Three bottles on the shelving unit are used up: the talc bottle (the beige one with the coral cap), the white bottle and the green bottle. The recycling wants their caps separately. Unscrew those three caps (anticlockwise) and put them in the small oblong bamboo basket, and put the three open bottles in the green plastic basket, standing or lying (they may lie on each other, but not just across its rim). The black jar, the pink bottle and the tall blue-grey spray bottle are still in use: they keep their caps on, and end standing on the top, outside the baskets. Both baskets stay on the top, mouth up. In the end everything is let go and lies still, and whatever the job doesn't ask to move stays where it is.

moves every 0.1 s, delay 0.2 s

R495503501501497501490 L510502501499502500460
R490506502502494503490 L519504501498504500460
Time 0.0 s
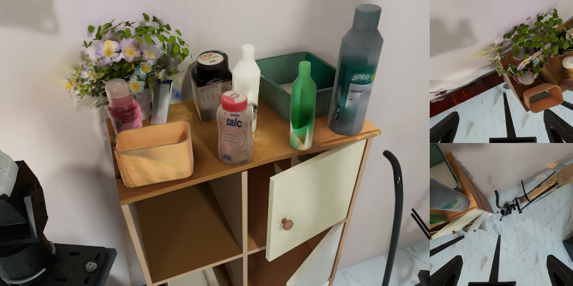C537 R606528369507589546599499486094 L429526391506587548599501487094

R483510502504490505494 L532506502497507499476
R476509503507487506500 L538509503496507499495
R477504503508488506500 L529509503496505499500
R475502505509487506500 L529509503496504500500
R474503506509485507500 L532509504496504500500
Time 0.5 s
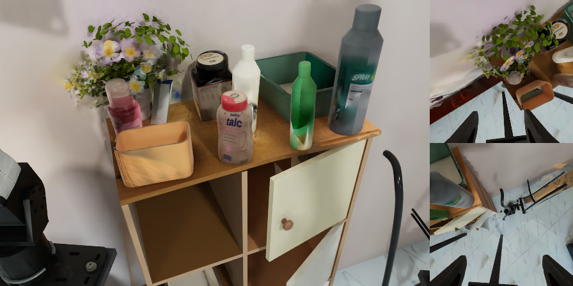C537 R602534368499588547600504494085 L442528391513589544597499474051

R471507505509484508500 L539509504496506500500
R469508505509483508500 L542509504497506499500
R468507505510482508500 L540507505498505499500
R468505505511482508500 L541504506500505499500
R476501505509486507500 L527501506
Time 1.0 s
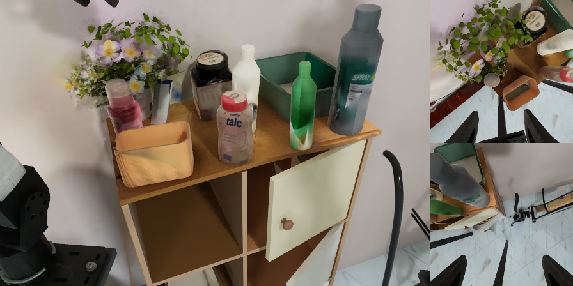C537 R594539370485584552599511511085 L457533390517592536593497463051

R476501505509486507500 L528500507501502499500
R474502505509486507500 L532500506501503499500
R470507503509484508500 L540502507501505499500
R475502502508487507500 L531502505501504499500
R476501503509487507500 L530502506501503499500
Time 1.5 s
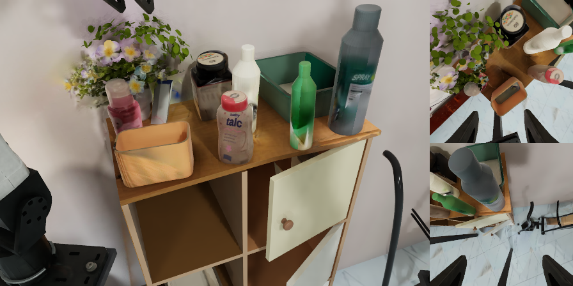C537 R586543371471579554595517527085 L472536390520593531589496454051

R474501503510486508500 L533501505502503499500
R470505502510483509500 L540502505502505499500
R476501501508487507500 L532502504502504499500
R476500502509486507500 L531502505502503499500
R474501501510486508500 L533502505502503499500
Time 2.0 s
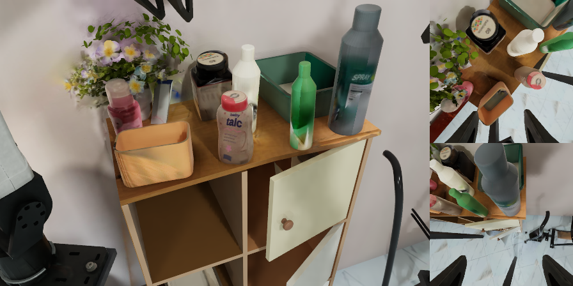C537 R579548371457572554589522541085 L486540389522594527584496445051

R471505499510484509500 L541503505502505499500
R476501499508487508500 L532503504502504499500
R476499500509486508500 L532504503502503499500
R475500499510485508500 L534503503503504498500
R471506497509483509500 L542504503503505498500
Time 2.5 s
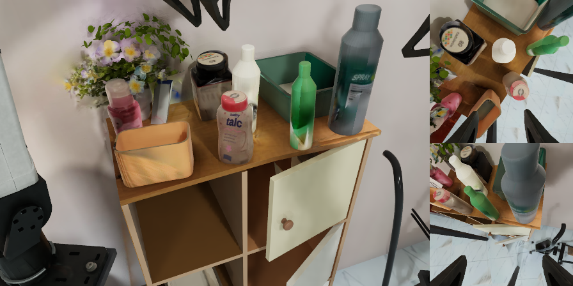C537 R573551372446565553581524553085 L498543388524594524579495439051

R477503497507487508500 L533504503502504498500
R476502498508486509500 L533505503502503498500
R474504497509485510500 L535504502503504498500
R472507496509484510500 L538504502503504498500
R470508496509482510500 L541506500503505498500
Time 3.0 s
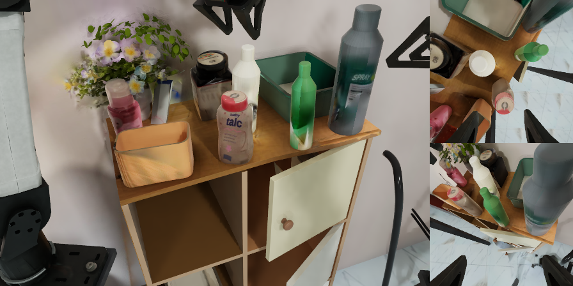C537 R566555371434557549570524567085 L511546388526594523574495433051

R472505498510483510500 L537507500503504498500
R475503498509484510500 L530505503503503498500
R478501497509486509500 L526503503503502498500
R480499497508487509500 L523501504503502498500
R481500497507488508500 L520501503503502498500
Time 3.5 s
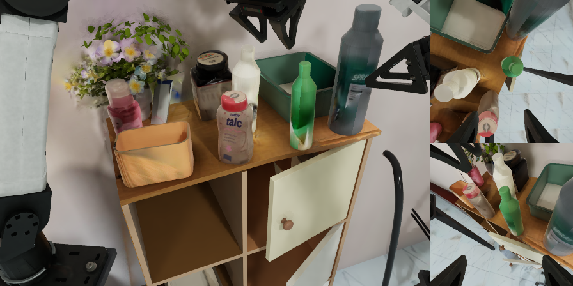C537 R557561371422548541556524579085 L525551386529593521568496427051

R484500497505490507500 L516501503503501498500
R486499496505491507500 L514501503
R487499495504491507500 L513500503502501499500
R487500495504491507500 L514501503
R488500495503492506500 L512501503
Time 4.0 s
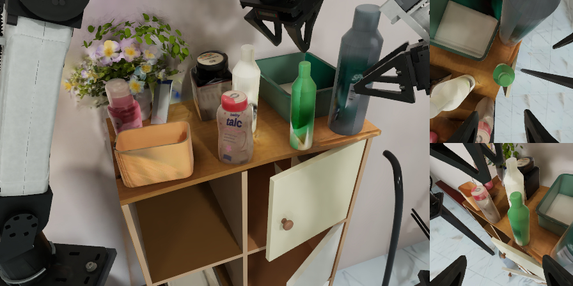C537 R553562371416541536547521586085 L530552385531593522566496425051

R488500495503492506500 L508500502
R488500495503492506500 L505499503
R490499494501493505500 L503499503
R492499494500495505500 L503499503
R493497494500496504500 L502500503
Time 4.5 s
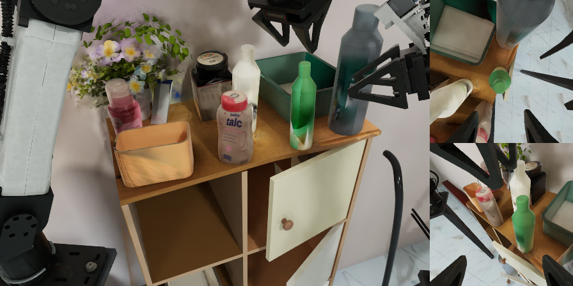C537 R551564372413537532541519589085 L532552386531592522565495425051

R494497494500496504500 L502500502
R494498493499496504500
R495498493498497504500
R495499494498497503500
R497500496498498502500
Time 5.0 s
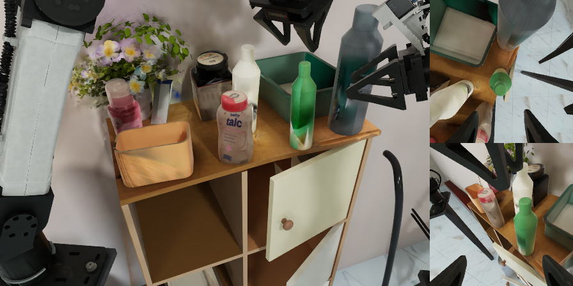C537 R550563371412535531539518590085 L533552386531592523566496425051

R498500498
R500500499
hold
hold
hold
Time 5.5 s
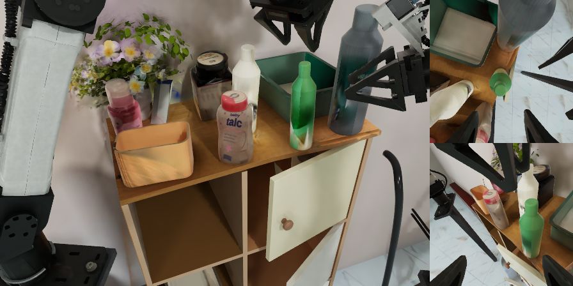C537 R549563370411534529537521590085 L533552386531592523566496425051

hold
hold
R501499501 L502507502
R500498501 L504513503
R500499501 L507521505
R501499502 L508525506
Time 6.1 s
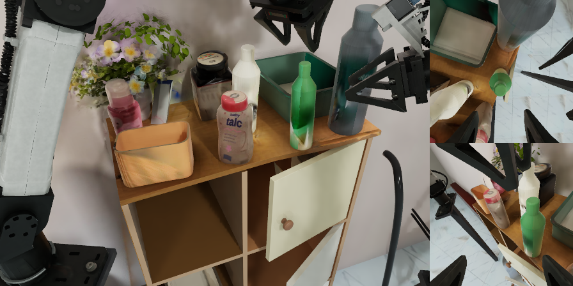C537 R549564370411534529537521590085 L533552386531592523566496425051

R500499501 L508525507
R500499501 L508521506
R500499501 L506516506
R500499501 L506513505
R500499501 L505513505
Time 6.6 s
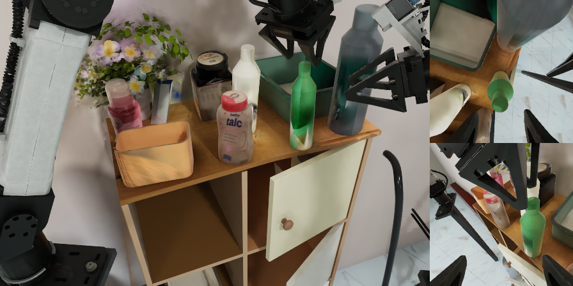C537 R549564370411534529537521590085 L535560388530593522566496425051

R500499501 L503511504
R500499501 L502513503
L502513503
L502513503
L501511503
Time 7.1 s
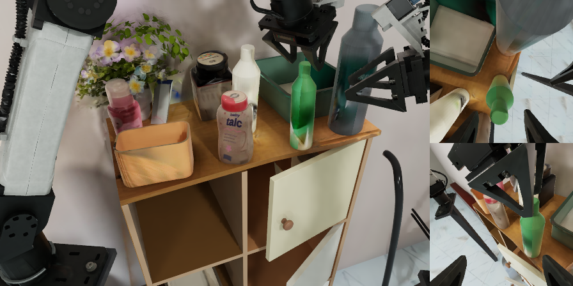C537 R549563370411534529537521591085 L537562389531592523566496425051

L500509502
L500508502
L499507502
L499507502
L499507501
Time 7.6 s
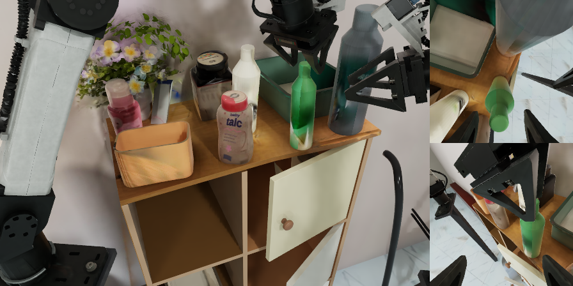C537 R549563370411534529537521591085 L537563389531592523566496425051

L499506500
L500503500
hold
hold
hold
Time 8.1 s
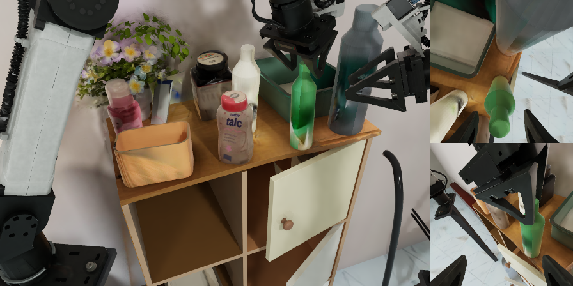C537 R549563370411534529537521590085 L537565389531592523566496425051

hold
hold
L500499500500501500460
L500500500500501500460
L500500500500501500470
L500500500500501500481
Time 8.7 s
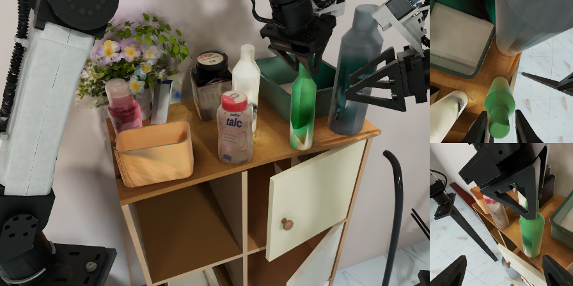C537 R549563370411534529537521590085 L537565389531592523566497425020

L500500500500500500482
L500500499500500500482
L500491499
L500483500
L499471500
L498459500500500498490
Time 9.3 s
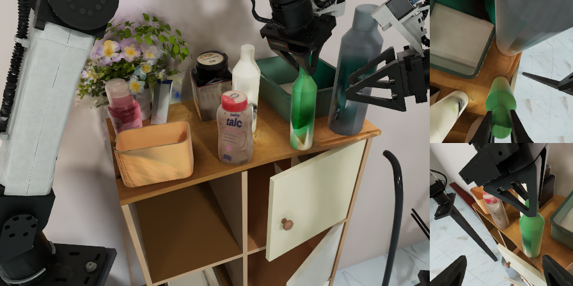C537 R549563370411534529537521590085 L537565389530593522566497425019

L491456498496503492490
L483461494492505487490
L475475491487507484490
L473476490487507480490
L482474489490508475490
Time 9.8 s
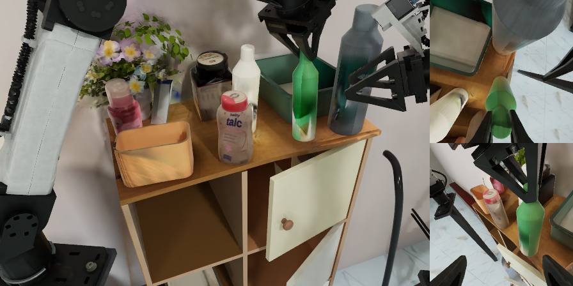C537 R549563370411534529537521590085 L533559388534593512563487424019

L492474489492509472490
L498475491493509472490
L501477494494509474490
L502477496496508476490
L501477496497507478490
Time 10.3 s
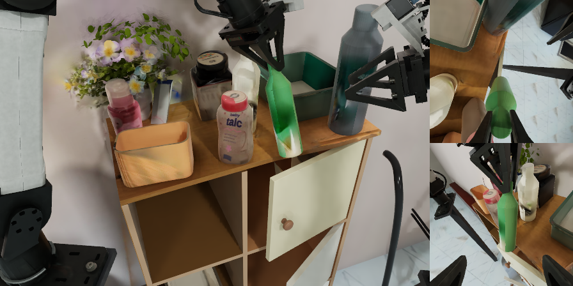C537 R549563370411534529537521590085 L522562385550586494555463426019

R496501501 L502474495499506480490
R492503503 L503472496500505482490
R484506505 L505470497501504485490
R480510507 L506470497502503487490
R474516508 L506471497502503489490
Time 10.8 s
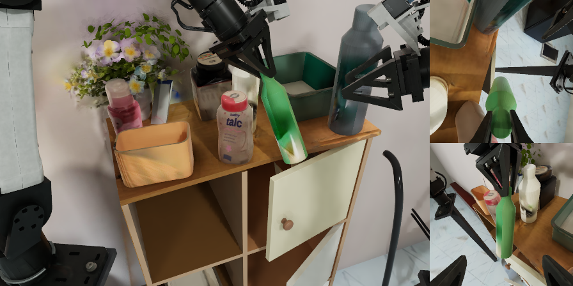C537 R546562371410534528536519591085 L520564385560579487548452426019

R472520511498503500500 L505472497502502490490
R472521513498504500500 L504473497502502490490
R476518514498504500500 L504473497502502490490
R483514513499505501500 L504476498502501491490
R487512512500504501500 L503484499501501494490
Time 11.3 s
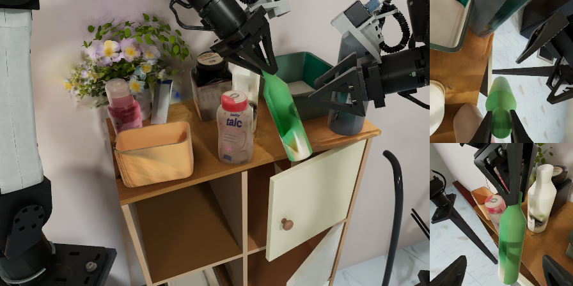C537 R534567373410534526534520592085 L521561385563576487544450425019

R489512509500504500500 L502494500
R490513507499503500500
R492513505 L500503501
R495512504 L500503501
R496511503 L500503501
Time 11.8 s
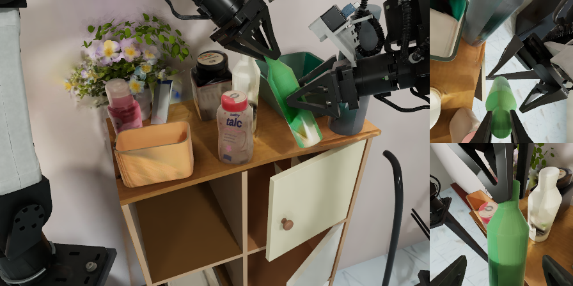C537 R528568376410533528535520591085 L522556384568572487540449424019

R495512503 L500503501
R494513503 L500503501
R495513503 L500503501
R498510502 L500503501
R500508502 L500503501
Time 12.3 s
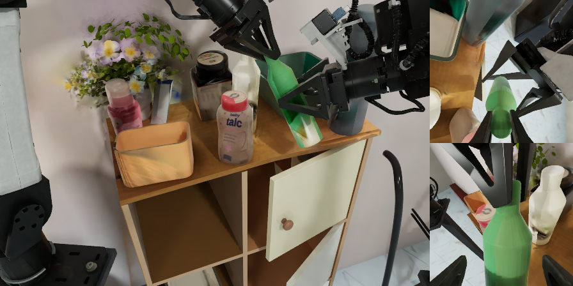C537 R525570377410533528536520591085 L522556384568572487540449424019

R501507502 L500503501
R501508501 L500503501
R501508501 L500502501
R501508500
R501506499
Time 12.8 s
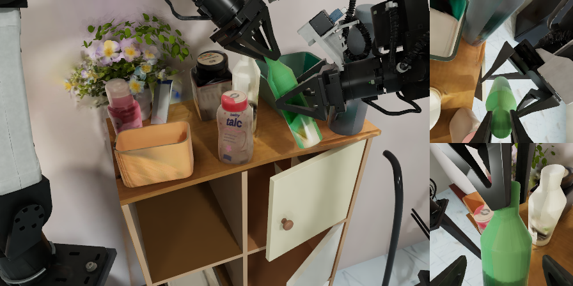C537 R525570378410533529537520591085 L522556384568573487541448425019

R501505498
R500504498
R500502499
hold
hold
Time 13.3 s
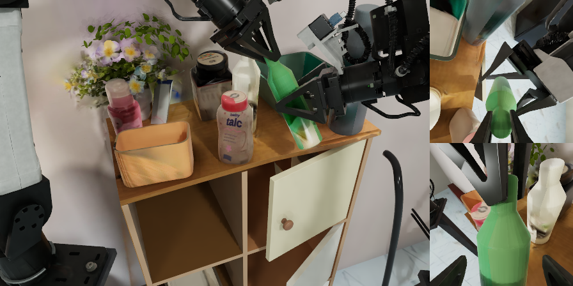C537 R525572378411534529537520590085 L522556384567573487541448425019

hold
R500500499500500500460
R500500499500500500460
R500500500500500500460
R500500500500500500460
R500499500500500500460
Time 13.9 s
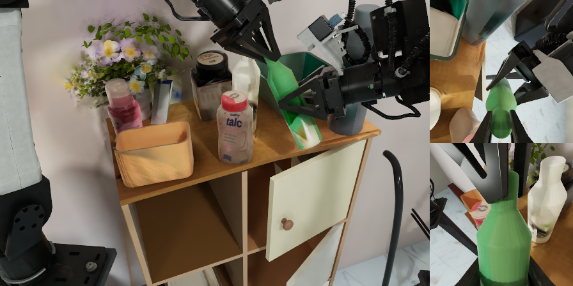C537 R525572377411534529537521590044 L522556384567573487541448425019

R500499500500500500460
R500499500500500500460
R500500501502504498490 L500500500498496502490
R501500501504508496490 L500500501496492504490
R502500502507514494490 L500500501493485506490
R503499503509519492490 L501499501491481508490
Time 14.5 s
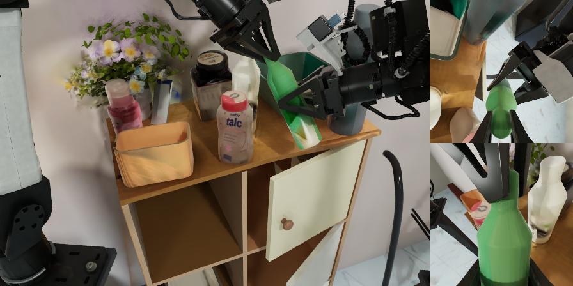C537 R525572378412534531540520590043 L521557384566574487543448426019

R504498504511522491490 L501498502491477509490
R504497506513524490490 L501497503491475509490
R505496507514524490490 L501496505491474509490
R505496508514524490490 L500495506491474509490
R506495508514525490490 L501495507492474509490
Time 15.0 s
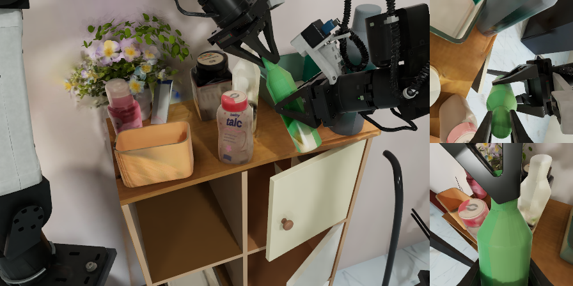C537 R525573377427539556562504578043 L521558383559580491566446448019

R508497507513525490490 L502497506492474509490
R509499505512525489490 L503500505491475509490
R510499505512525489490 L503499505491475509490
R508495506513524490490 L503500504491475509490
R505491506514523491490 L505503500490476509490
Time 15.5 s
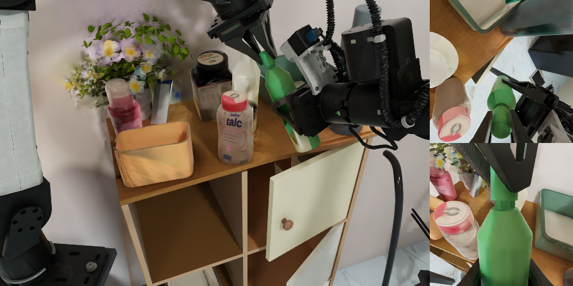C537 R526574378454538580582484555043 L519556385550587498584451478019

R503486507516523492490 L506505498489476509490
R507477512519527494490 L498511495487475513490
R509469517521530496490 L491516495485474516490
R508464518522530498490 L488517494485475517490
R508464516521527499490 L488516493486478516490
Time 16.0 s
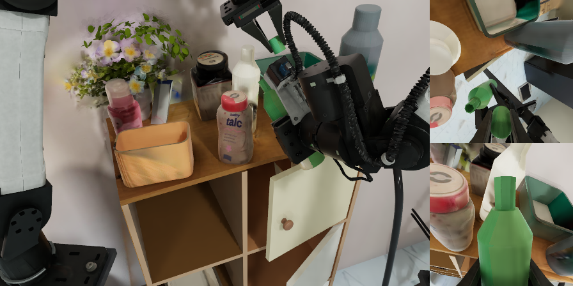C537 R526581376480537590586462535043 L523553387545589502589455508019

R509468512519525500490 L487516492488480516490
R509471510515519502490 L485510494491486513490
R507473508511513504490 L483506495494492511490
R505475507509509505490 L483504496496496510490
R502477507507507505490 L485504497496498509490
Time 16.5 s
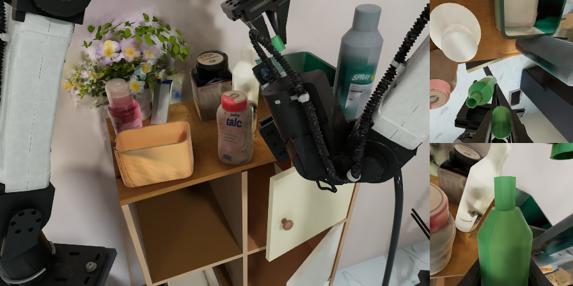C537 R528577378501524597587452511043 L522552387538593500588464531019

R500479506507505505490 L485507498496498509490
R499480506506505505490 L484509499496498509490
R499483505505503505490 L484509499497499509490
R499489503503502503490 L485508500497499508490
R500494501 L486507500497500508490
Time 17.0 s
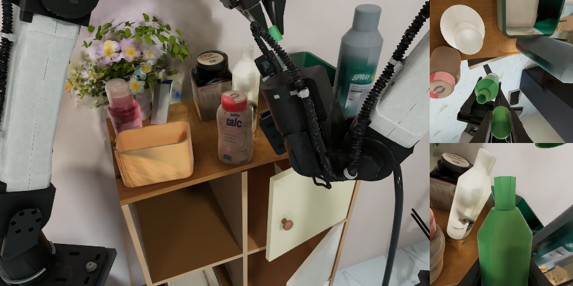C537 R528573379505519598589455504043 L521548387537593499588465532019

R500496501 L486510500497500508490
R500497501 L487512498497500508490
R499498500 L488514496497500508490
R500498500 L490514497498501508490
L490514497498501507490
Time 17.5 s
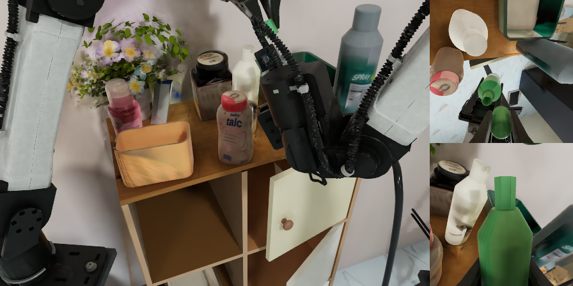C537 R528572380506518598589455502044 L520546388536593499588466533019

L491513497498501507490
L492513498498500506490
R500502500 L493511498498500505490
R499502500 L496508499499500504490
R499502500 L498504500
